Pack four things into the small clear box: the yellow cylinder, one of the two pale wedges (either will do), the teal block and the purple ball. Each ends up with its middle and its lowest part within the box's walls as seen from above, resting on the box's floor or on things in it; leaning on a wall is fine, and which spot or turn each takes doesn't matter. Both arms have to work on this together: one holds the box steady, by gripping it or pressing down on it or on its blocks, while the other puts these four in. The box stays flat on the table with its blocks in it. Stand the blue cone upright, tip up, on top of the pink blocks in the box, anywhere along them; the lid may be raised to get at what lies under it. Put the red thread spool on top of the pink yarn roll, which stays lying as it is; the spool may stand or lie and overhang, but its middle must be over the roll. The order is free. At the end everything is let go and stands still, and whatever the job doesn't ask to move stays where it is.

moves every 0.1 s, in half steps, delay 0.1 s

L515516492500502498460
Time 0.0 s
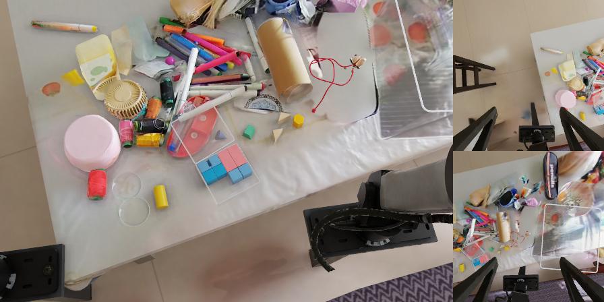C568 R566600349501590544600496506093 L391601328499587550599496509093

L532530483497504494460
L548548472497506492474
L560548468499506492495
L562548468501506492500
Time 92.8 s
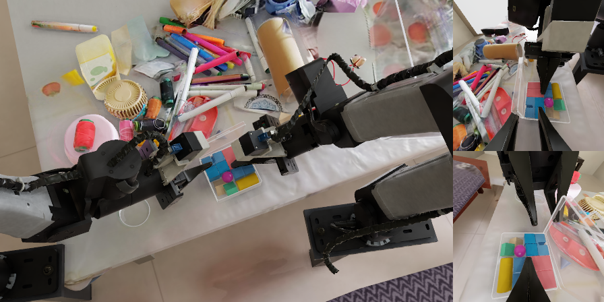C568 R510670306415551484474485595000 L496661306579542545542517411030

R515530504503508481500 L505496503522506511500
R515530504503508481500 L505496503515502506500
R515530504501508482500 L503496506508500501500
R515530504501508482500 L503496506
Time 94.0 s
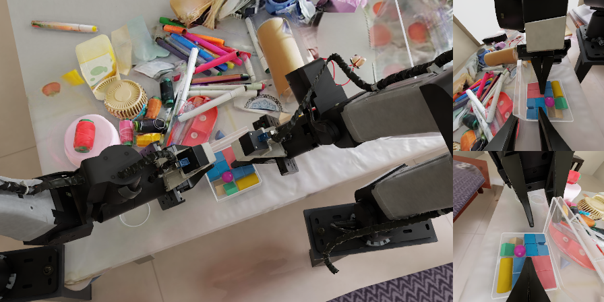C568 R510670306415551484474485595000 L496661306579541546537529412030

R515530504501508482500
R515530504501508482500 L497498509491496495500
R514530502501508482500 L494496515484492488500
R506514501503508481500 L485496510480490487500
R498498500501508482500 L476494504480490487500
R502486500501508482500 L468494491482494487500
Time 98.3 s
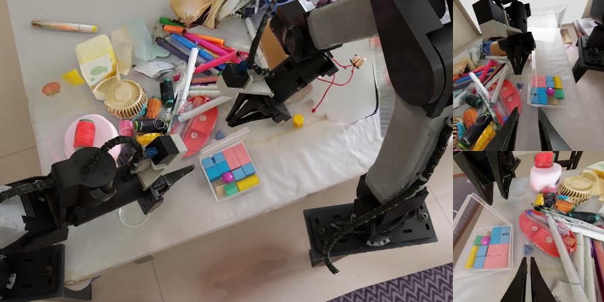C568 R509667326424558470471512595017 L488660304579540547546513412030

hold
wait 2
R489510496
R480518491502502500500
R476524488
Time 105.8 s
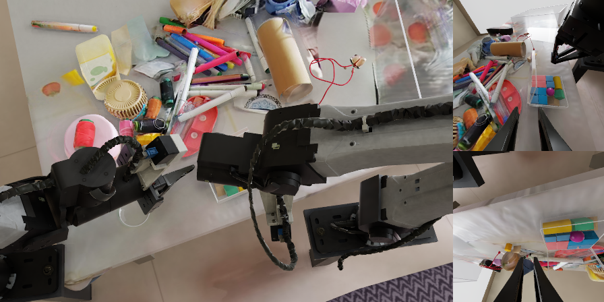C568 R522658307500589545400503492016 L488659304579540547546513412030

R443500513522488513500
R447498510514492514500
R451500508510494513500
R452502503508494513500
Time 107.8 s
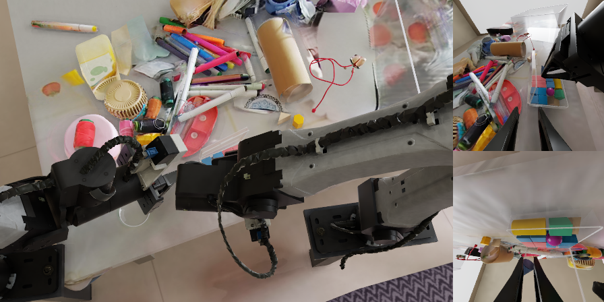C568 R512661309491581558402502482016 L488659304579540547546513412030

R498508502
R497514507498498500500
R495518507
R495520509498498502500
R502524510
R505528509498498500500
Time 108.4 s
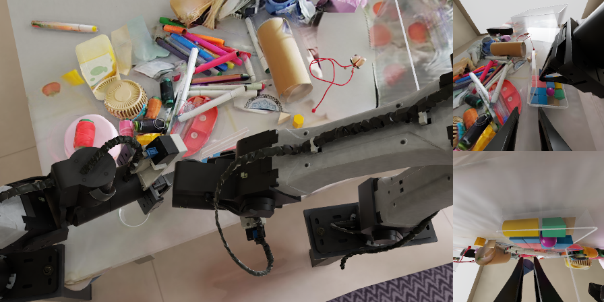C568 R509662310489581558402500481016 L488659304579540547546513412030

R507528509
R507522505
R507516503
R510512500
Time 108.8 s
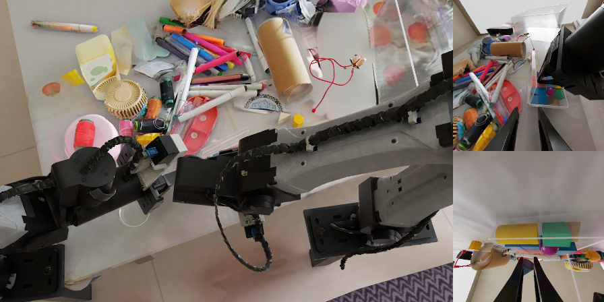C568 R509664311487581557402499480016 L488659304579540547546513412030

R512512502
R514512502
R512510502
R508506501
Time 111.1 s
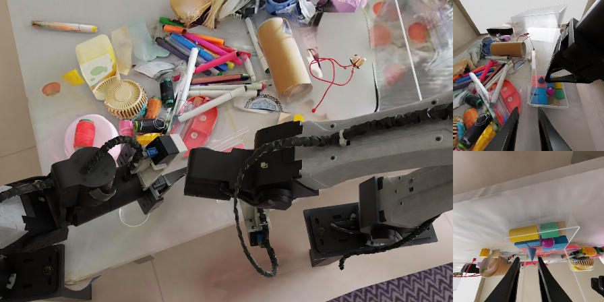C568 R512662307484588545401488488028 L488659304579540547546513412030

R492506485467510519500
R492508487478506514500
R490502487486502512500
R486496490493498509500
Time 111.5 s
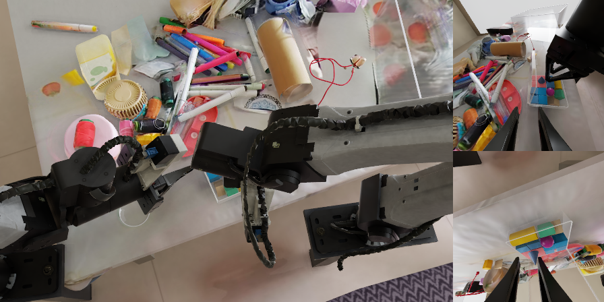C568 R513663306481592534402481497028 L488659304579540547546513412030

R489494494495500509500
R491494497497500507500
R491494497
R494496499
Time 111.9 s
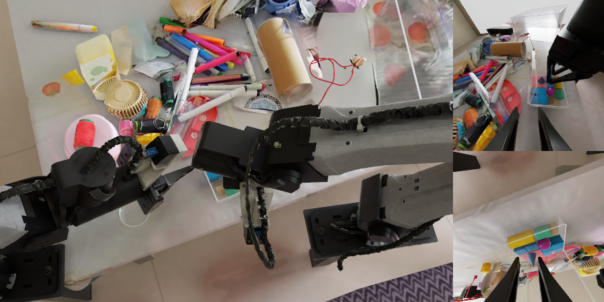C568 R513664305480593532402479497028 L488659304579540547546513412030

R496496501
hold
hold
hold
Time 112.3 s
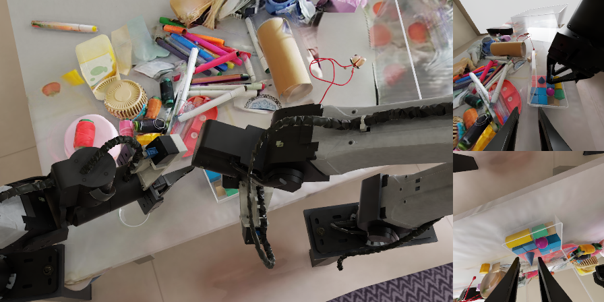C568 R512663305478592531403478497028 L488659304579540547546513412030

hold
R498500500502500500471
R498500500502500500471
R500500500500500500488
hold
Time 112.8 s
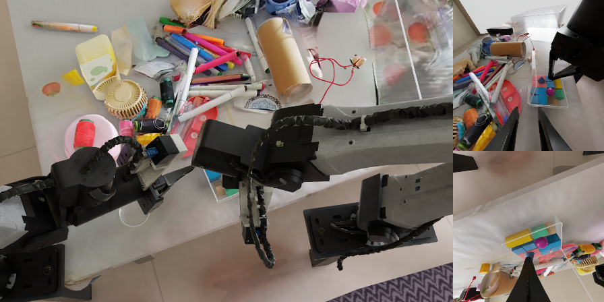C568 R512663305478592531403477497000 L488659304579540547546513412030

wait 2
R498508502 L506502497491496493500
R499516504 L514502496482492489500
R501522504 L522502501473486482500
R505528503 L529500506468484479500
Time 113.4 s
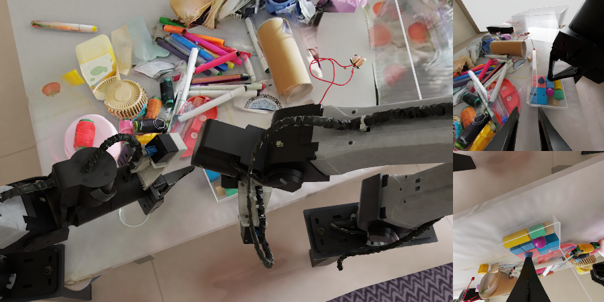C568 R511663305477592532403476497000 L488660304579540547548510413030

R504528499 L532496513470484478500
R504526497 L529494516475484480500
R504520497 L526494514481488485500
R502514498 L523494515486492488500
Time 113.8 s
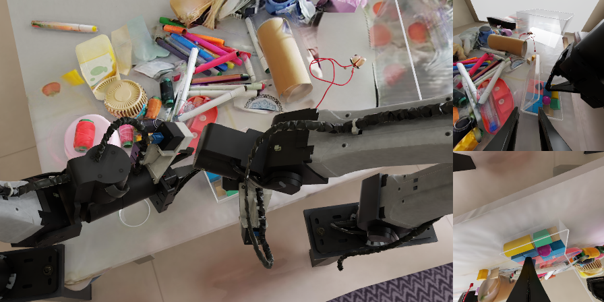C568 R512667306477592532403476497000 L493660306579540547554493416030

R504510499 L517494516488492490500
R506512499 L512496514488492490500
R508512497 L506498513484490488500
R508512497 L501498518480488487500
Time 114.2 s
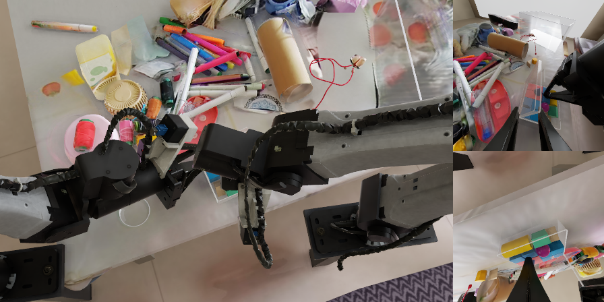C568 R511667306476592532403476497000 L495660307579539547556487418030

R508510497 L497496521477486485500
R508510499 L497498521475488484500
R508510497 L498500516477490483500
R508510497 L500502514477492485500
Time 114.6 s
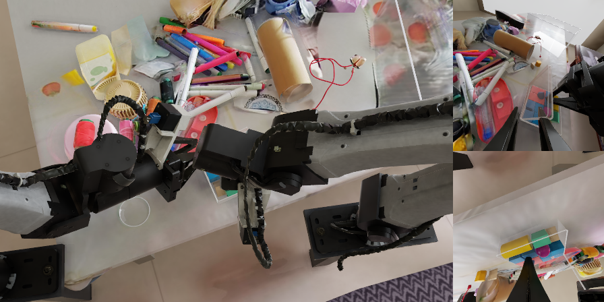C568 R511667306476592532403475497000 L494659309578538549560477423030

R508510497 L502502510484494488500
R510510496 L503500508489496494500
R509510495 L503500506493498497500
R509510495 L503500506
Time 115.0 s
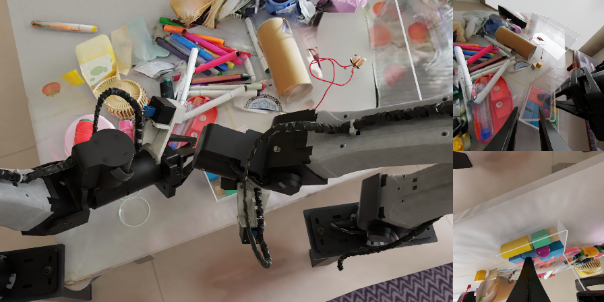C568 R511667306476591533403475497000 L494659311579538549561467428030

R509510495 L503502506
R510510496 L501502506
R509510495 L501504504
R509510495 L500506500
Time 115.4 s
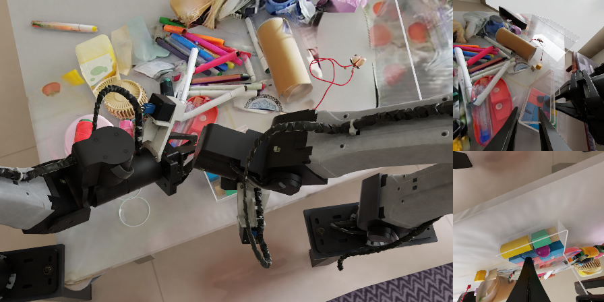C568 R511667306476591533403475497000 L494658311579537549561466428030

R509510495 L500508498
R510510496 L498506498
R510510496 L498506498
R509510495 L498506498
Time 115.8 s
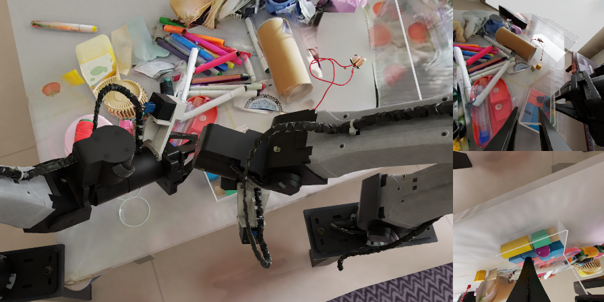C568 R511667306476591533403475497000 L495658311579537549560465428030

R509510495 L498504500
R509510495
R509510495
R509510495
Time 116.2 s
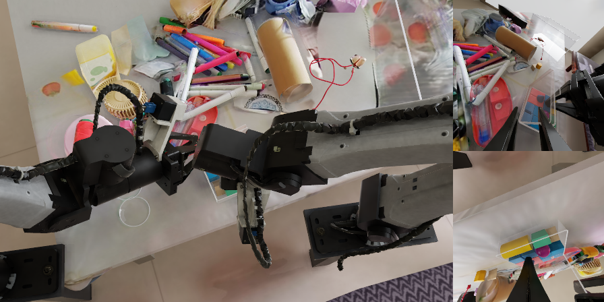C568 R511667306476591533403475497000 L495659311579538548561465428030

R509510495
R510510496
R515514494
R519520491
R519520489 L497500507
R521520491497500494500 L496498511
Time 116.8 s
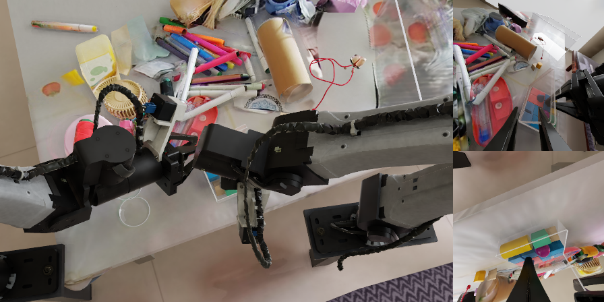C568 R511667306475591533403475497000 L495659311579538548561465428030

R521520491497500492500 L496500515495496497500
R521520489496500490500 L496500513491494493500
R522520488495500491500 L496502515484488490500
R522520488495500491500 L496502515479484485500
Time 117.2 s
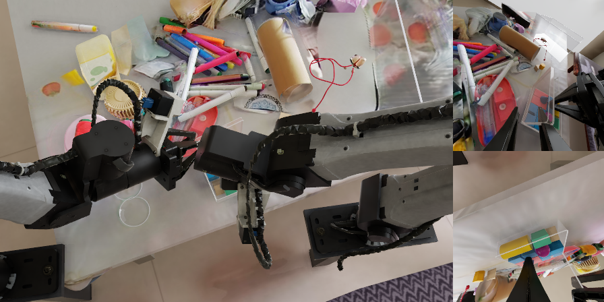C568 R511667306474590534404473497000 L493660314578539550562463431030

R522520488493500491500 L497502517477482483500
R522520488493500491500 L497502517475480484500
R522520488493500491500 L498496514481484485500
R522520486493500491500 L498496514481484485500
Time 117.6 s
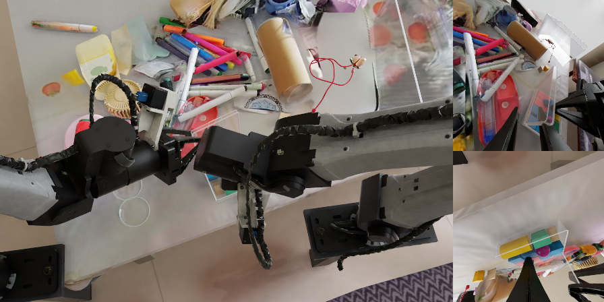C568 R511667306474590535404473496000 L493661316576540551565452441030

R522520486493500491500 L497500517481482485500
R522520486493500491500 L498498514486486486500
R522520486493500491500 L500496510490490489500
R521520489493500491500 L501492508497494492500
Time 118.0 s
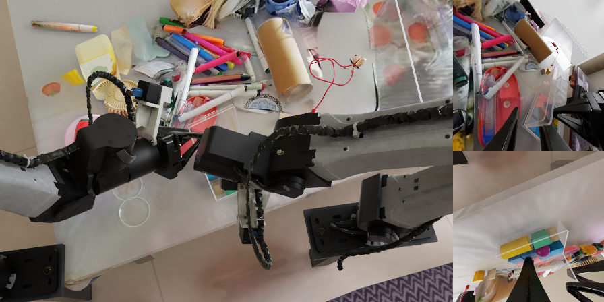C568 R511667306474590535404473496000 L492662317574541553566444450030

R522520488493500491500 L503490506499496494500
R522520486493500491500 L503490506
R520520487493500491500 L503490506
R522520486493500491500 L503490506
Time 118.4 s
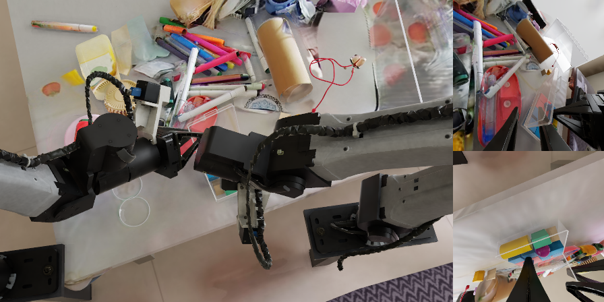C568 R511667306474590535404473496000 L492662318574541553566442452030

R522520488493500491500 L503492504
R522520486493500491500 L501492504
R522520486493500491500 L501492504
R522520486493500491500 L500492502
R522520488493500491500 L500492502
R522520488493500491500 L500494502
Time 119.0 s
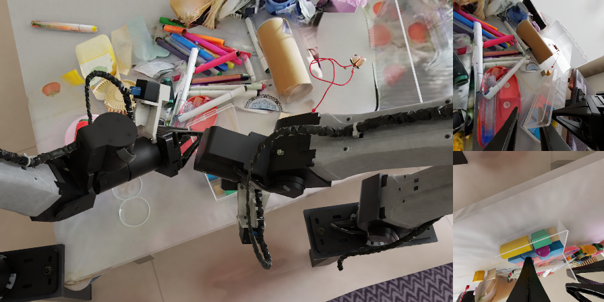C568 R511667306474590535404473496000 L492662318574541553566442453030

R522520486493500491500 L500494502
R520520487493500491500
R522520486493500491500
R522520486493500491500
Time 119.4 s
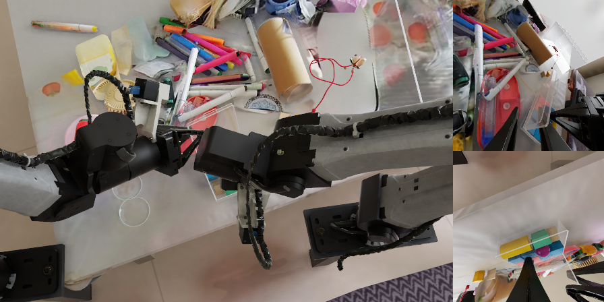C568 R511667306474590535404473496000 L492661318574540554566441453030

R522520486493500491500 L494502501504502501494
R522520486493500491500 L488506504509504505494
R522520488493500491500 L489512508498494498500
R522520488493500491500 L489522506485486494500
R522520486493500491500 L488532502474480490500
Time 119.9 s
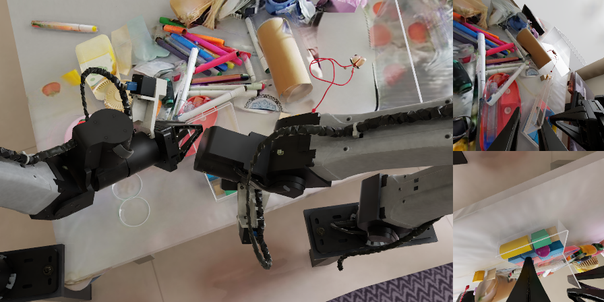C568 R511667306474590535404473496000 L492659320574537556566441453025

R522520486493500491500 L488538502468474487500
R522520486493500491500 L488538504467472485500
R522520486493500491500 L490540502465472485500
R522518486493500491500 L492538501467472485500
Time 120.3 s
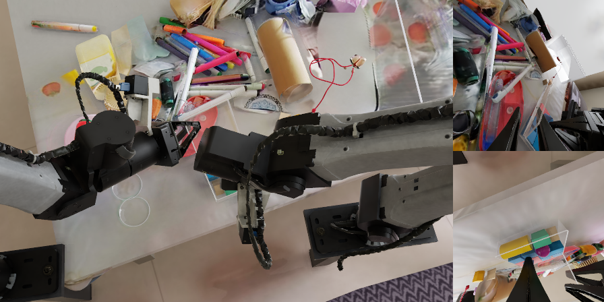C568 R511667306474590535404473496000 L490662322570538561565431468025

R522520486493500491500 L494534501469474485500
R522520488493500491500 L496532499474476486500
R521518489493500491500 L498530498476478488500
R522518486493500491500 L499528496478480491500
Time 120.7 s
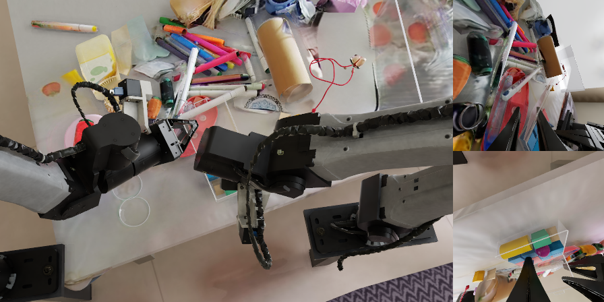C568 R511667306474590535404473496000 L489664324565540564562422486025

R522520486493500491500 L499526496481484493500
R520518487493500491500 L499524492487490496500
R521518489493500491500 L496526488490494502500
R511510490493500491500 L489522481492498503500
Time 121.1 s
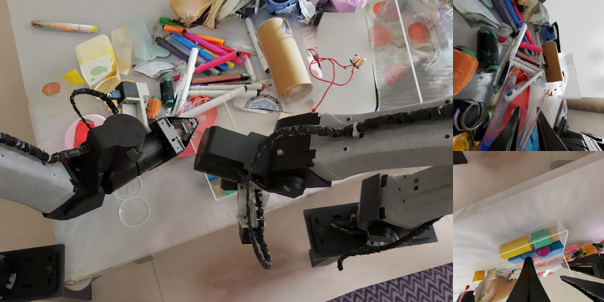C568 R511667306474590535404473496000 L489665325562540567557418496025

R503500493493500491500 L484518474493500505500
R504486489493500491500 L474518464495502505500
R508474485493500493500 L467516455495502505500
R524448486493510497500 L471500454495502505500
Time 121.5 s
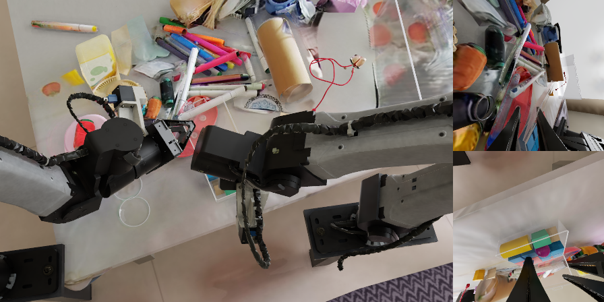C568 R511667306476591534403475497000 L488666324561541567557418498025

R538426494496522499500 L478480461
R530424499498524502500 L485480470
R545414515500534502500 L470468462495502507500
R565408530500544498500 L456466452492502513500
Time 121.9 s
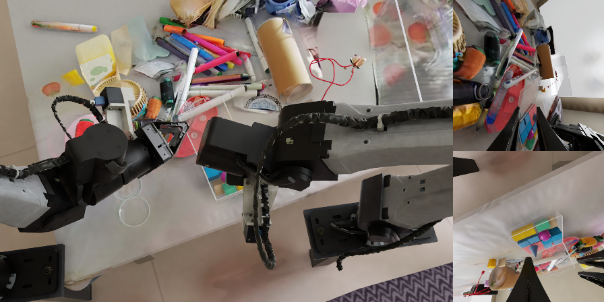C568 R514660305478592533403476503000 L486659320563537568554416496025

R585398552500552498500 L440442440490502516500
R595394566502556500500 L432436438489502518500
R573428543501538496500 L444488450486500524500
R547460515499518494500 L462534465482500527500
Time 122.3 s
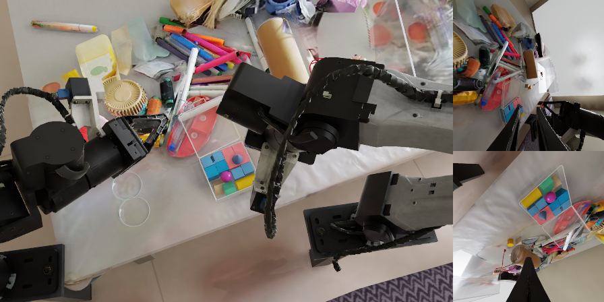C568 R525646313487592538408475530000 L479638314566529570548413492025

R520480497 L480564477482502529500
R510482496 L485564482484502525500
R502480500 L492538485490502516500
R500480500 L496526486493502509500
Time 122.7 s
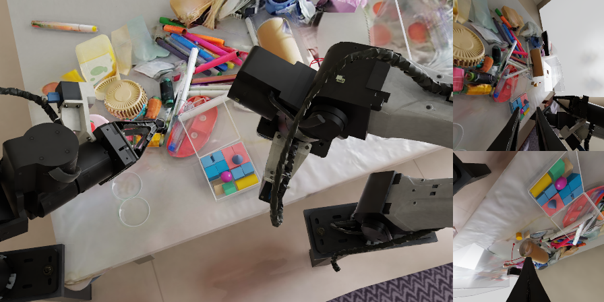C568 R529644314492593537408479534000 L476642312562539568556417497025

R498482502 L496518490495502507500
R498488500 L497512494497502505500
R500492500 L497508496
R500496500 L500504498
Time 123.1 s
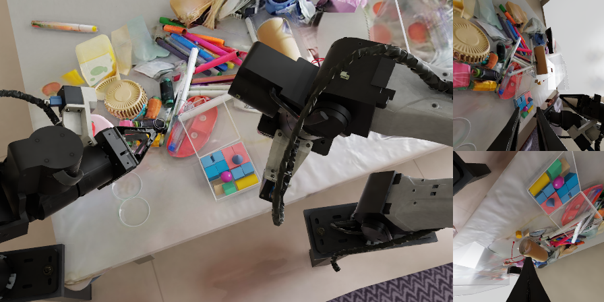C568 R529643314492592537408478534000 L476645311561543567558419499025

hold
hold
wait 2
R483514493500490502500 L513506506
R467528483500480502500 L524512512
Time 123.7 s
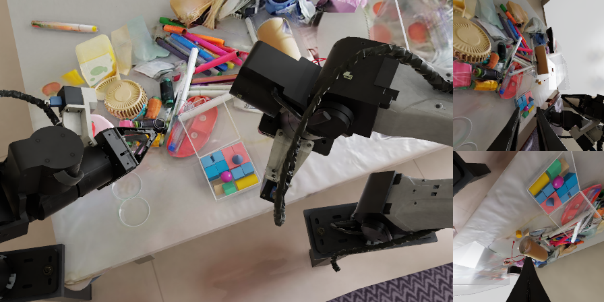C568 R529642314491592537409478534000 L475645311561543566559419499025

R453548471500470500500 L540518522
R444566466500464498500 L553512528503500493500
R456558476500472498500 L551488527506502489500
R452556479500472500500 L559482531510500484500
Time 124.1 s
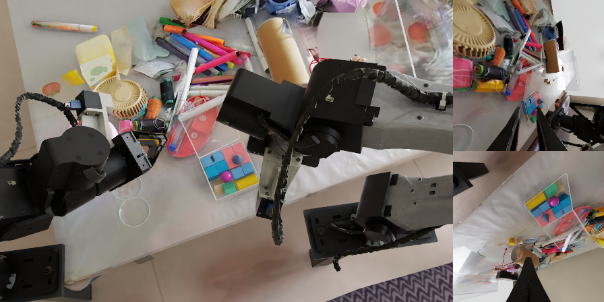C568 R523647310486592536404478520000 L479654313558550564564424502025

R446558476501468504500 L566484536509500482500
R454554475500472502500 L557490532508500487500
R461562484500476500500 L549496529508500487500
R465560493500482502500 L544490526508500485500
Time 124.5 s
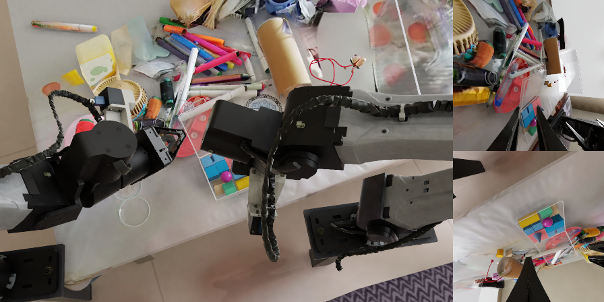C568 R517655307482592534403478507000 L485658316558549565564423502025

R469566497500484502500 L542496526508500487500
R475558496500484502500 L538494524506500489500
R479548497500488502500 L526488524506500489500
R486542498500492502500 L518486526506500489500
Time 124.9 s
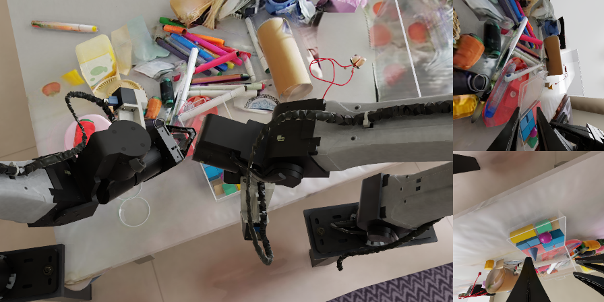C568 R513662307480592533402478501000 L489661319559548565563422501025

R491532497 L513486518506502489500
R503530493 L507488519505502491500
R509528493 L505490517505502493500
R517532489 L501492518505502495500
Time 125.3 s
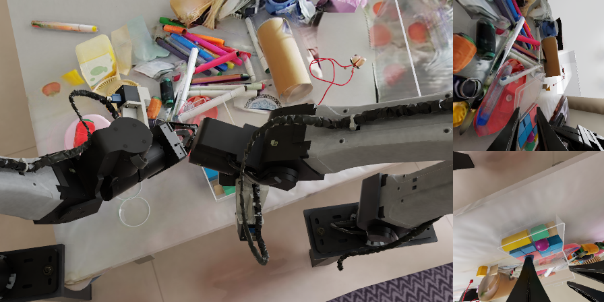C568 R511665307477592533403477499000 L490661320560546565560420500025

R519530489 L500498516
R513522492 L498502516
R511518492 L498504514
R511518492 L498504512
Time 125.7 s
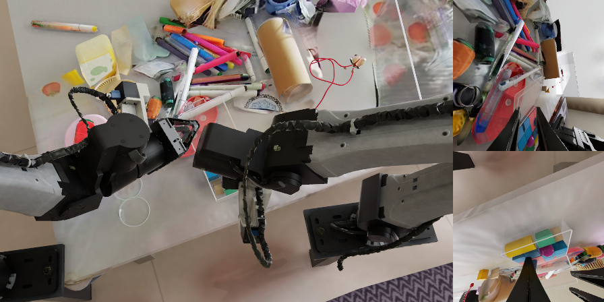C568 R512667306477592533403476498000 L490661322561544566559419500025

R513518492 L497502509
R513518492 L497500507
R513518492 L499500504
R513518492 L499500504
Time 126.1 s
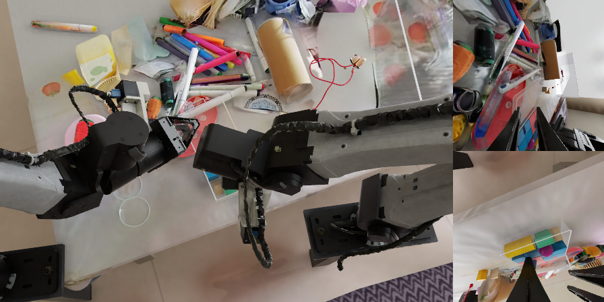C568 R512667306476591533403476498000 L490661323561544566559419499025

R513518494 L499500504
R513518494495498495500 L496500503
R513518494495498495500
R513518492495498495500
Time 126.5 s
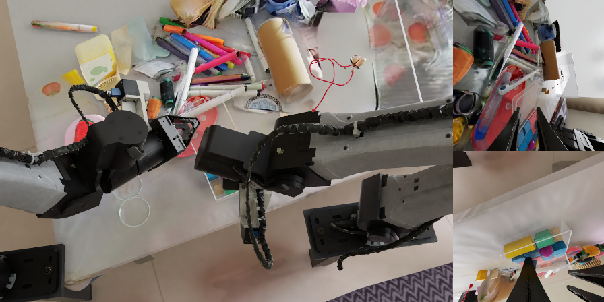C568 R512667306475591534403475497000 L490661323562543566558419498025

R513516492495498495500
R513516492495498493500
R513516492495500493500
R513516492495500493500
R513516492495500493500
R513516492495498493500 L498506502
R513516492495498493500 L499512504
R513516492495498493500 L497516507
